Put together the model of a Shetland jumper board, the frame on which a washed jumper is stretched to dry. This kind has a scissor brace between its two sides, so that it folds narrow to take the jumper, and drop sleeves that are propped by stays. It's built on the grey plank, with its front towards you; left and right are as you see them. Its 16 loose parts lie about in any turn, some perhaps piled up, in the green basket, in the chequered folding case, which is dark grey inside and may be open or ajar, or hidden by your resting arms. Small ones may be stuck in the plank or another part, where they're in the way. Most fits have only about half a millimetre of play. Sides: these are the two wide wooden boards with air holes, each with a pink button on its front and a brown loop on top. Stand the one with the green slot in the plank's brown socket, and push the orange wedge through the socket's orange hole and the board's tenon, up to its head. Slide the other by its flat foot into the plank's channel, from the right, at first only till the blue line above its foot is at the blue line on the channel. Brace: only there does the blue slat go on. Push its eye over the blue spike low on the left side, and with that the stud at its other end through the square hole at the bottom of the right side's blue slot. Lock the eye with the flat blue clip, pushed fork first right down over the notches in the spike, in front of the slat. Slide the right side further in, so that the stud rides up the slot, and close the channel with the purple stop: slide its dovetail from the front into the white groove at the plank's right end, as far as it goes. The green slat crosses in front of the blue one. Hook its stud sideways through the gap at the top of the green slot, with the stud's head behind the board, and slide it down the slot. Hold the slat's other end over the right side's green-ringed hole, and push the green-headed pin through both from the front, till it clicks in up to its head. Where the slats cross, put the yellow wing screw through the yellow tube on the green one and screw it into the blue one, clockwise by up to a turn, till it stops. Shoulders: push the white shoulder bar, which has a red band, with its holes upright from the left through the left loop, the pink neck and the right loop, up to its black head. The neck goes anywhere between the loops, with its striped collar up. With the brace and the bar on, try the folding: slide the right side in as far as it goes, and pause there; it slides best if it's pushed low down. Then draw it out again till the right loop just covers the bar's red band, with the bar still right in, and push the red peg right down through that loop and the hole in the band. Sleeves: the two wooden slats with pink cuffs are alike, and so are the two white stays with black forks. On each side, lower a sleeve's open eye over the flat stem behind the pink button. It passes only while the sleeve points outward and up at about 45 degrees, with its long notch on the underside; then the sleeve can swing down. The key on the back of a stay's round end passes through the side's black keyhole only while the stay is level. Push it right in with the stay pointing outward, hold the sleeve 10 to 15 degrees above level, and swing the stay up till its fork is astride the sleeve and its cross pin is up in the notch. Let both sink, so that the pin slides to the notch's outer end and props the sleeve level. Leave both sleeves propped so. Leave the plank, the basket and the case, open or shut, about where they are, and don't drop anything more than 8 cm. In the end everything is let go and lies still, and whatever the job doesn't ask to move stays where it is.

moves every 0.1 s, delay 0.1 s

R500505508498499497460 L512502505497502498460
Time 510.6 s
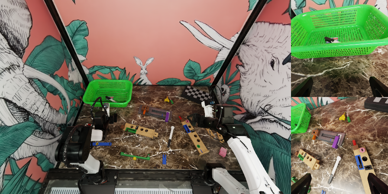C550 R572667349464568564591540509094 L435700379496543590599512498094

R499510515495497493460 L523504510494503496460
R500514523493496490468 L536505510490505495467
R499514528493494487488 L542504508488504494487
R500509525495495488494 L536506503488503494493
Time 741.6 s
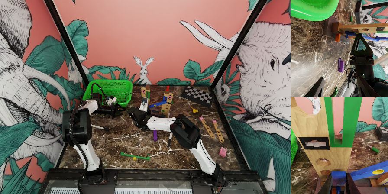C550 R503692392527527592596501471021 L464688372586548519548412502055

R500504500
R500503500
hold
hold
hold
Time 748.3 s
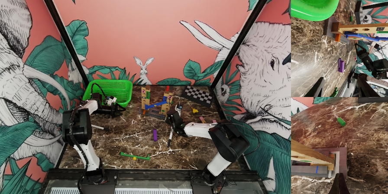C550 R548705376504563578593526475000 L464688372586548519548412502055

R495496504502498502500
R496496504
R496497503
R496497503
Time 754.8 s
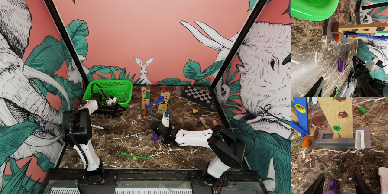C550 R526701357499560580596522484050 L464688372586548519548412502055

R501505477501505495500
R501508478502504493500
R501509474503502492500
R496511468503500490500
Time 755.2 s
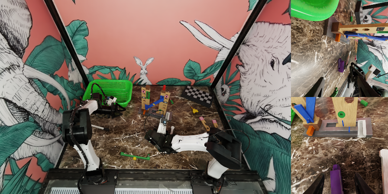C550 R522703347501559580597519485050 L464688372586548519548412502055

R496510467504498490500
R502506474505499490500
R507504480506500490500
R508502486506500491500
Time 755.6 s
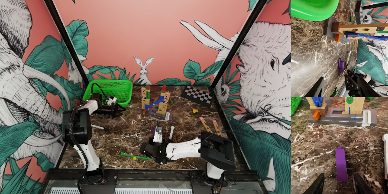C550 R517707336500558581599512491050 L464688372586548519548412502055

R508502489507499492500
R509501492507499492500
R509501493506499492500
R511503494506499492500
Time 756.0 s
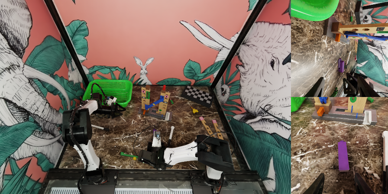C550 R515708331500555584600508495050 L464688372586548519548412502055

R512502498505500493500
R513503502505500493500
R514506506504500493500
R515508507504499492500
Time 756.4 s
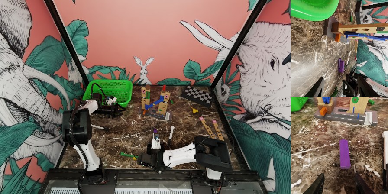C550 R515708330499552585600506497050 L464688372586548519548412502055

R514507507504500493500
R513504506504500494500
R512502505503501494500
R514501505503501494500
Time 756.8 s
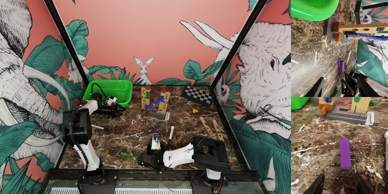C550 R514710330498551586600505499050 L464688372586548519548412502055

R514501505503502494500
R514501504503502494500
R513501504502502495500
R510502503501501496500
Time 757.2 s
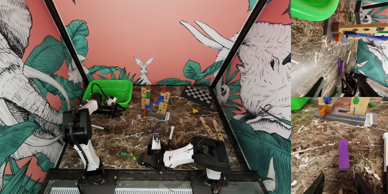C550 R516710331500550587600503499050 L464688372586548519548412502055

R507501502500501497500
R503500500
hold
hold
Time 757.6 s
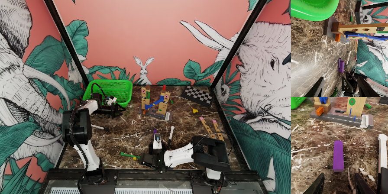C550 R518710331502549587600499498050 L464688372586548519548412502055

R498499500
R497499500
R497499500
R497499500
R497499500
R497499500
R497499500
R498499500
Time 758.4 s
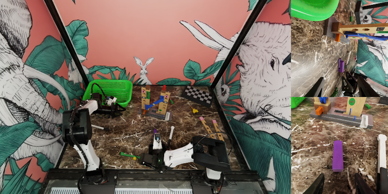C550 R518710331502549587600499498050 L464688372586548519548412502055

hold
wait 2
R500505507
R500508513
R500511516499499501500
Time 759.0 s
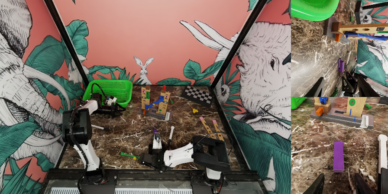C550 R518710332502549587600500497050 L464688372586548519548412502055

R501511511
R500511507498497499500
R499511506498497498500
R500512507498497498500
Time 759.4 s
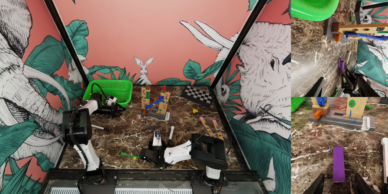C550 R518711337502548587600502496050 L464688372586548519548412502055

R502513507498497498500
R502511504498497498500
R501511504498498498500
R501511505498498499500
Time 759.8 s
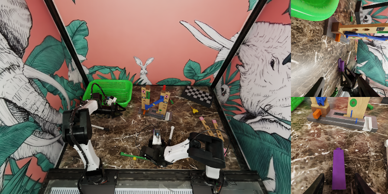C550 R518712339502548588600501497050 L464688372586548519548412502055

R501511504498498499500
R501508502
R501507499498498499500
R502508498498498498500
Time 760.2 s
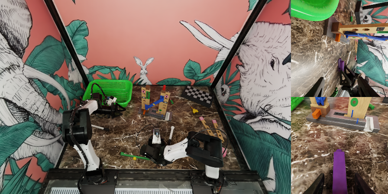C550 R517713341502548588600502497050 L464688372586548519548412502055

R503508498498498498500
R503508498498498498500
R502507498
R501504499
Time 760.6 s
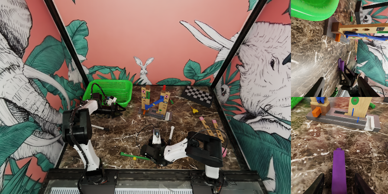C550 R518714341501549587600501498050 L464688372586548519548412502055

hold
hold
hold
R501500500500500500460
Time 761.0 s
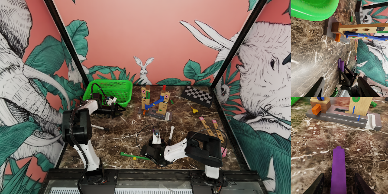C550 R518715340501550587600500499050 L464688372586548519548412502055

R501500500500500500460
R500499500500500500468
R500499500500500500479
R500499500500500500479
